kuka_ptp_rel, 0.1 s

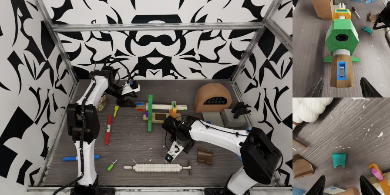R joints 47 95 63 -56 14 -91, 226 -119 72, 20 -14 -97, 66 75 2, 56. L joints -6 124 115 -74 49 83, 420 123 183, -3 -77 -64, -100 4 0, 60. Camera -126 59 882, 63 0 -78, 0 -100 0

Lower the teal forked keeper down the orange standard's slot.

R: PTP_REL {A1 -0.02, A2 0.16, A3 0.04, A4 -0.01, A5 -0.04, A6 -0.03}
R: GRIP(55.3)
L: GRIP(60.2)
